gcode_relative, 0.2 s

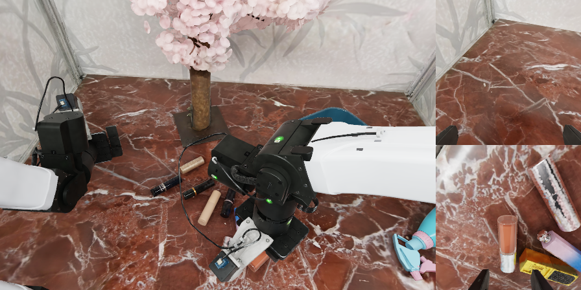R 168 -36 66, -1 -4 -100, 71 71 -3, 36. L 378 365 91, 85 33 -41, 36 -93 -1, 96. Camera -29 45 541, 67 3 -74, 7 -100 2

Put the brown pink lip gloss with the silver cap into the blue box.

T1 G91 G1 X1.0 Y0.1 Z0.1 A0.0 B0.0 C0.0 S37.4
